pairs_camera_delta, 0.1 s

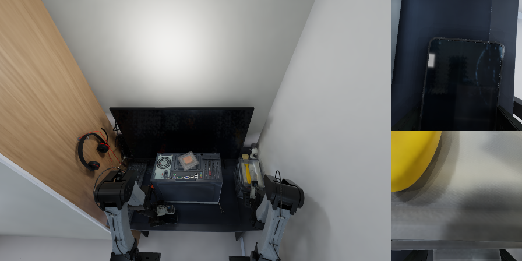R 324 371 899, 14 -11 98, 99 0 -14, 65. L -181 486 877, 47 59 65, 6 71 -70, 77. Camera 984, -2 -70 -71

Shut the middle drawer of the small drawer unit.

R: position x=-1 y=+1 z=-18 rotation rx=-0.1 ry=+0.3 rz=-0.3 grip=+1 | L: position x=+2 y=+5 z=+5 rotation rx=-1.3 ry=+0.0 rz=-1.0 grip=-8
